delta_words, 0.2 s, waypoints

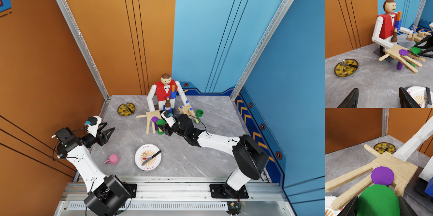R -9 691 461, -77 33 54, 58 0 82, 54. L -284 596 374, 54 25 80, 83 0 -56, 57. Camera 885, -1 77 64, 100 1 0

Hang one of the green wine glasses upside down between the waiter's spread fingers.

R right 2 down 8 near 3 tipnear 1 tipright 1 close 41 L right 0 close 1
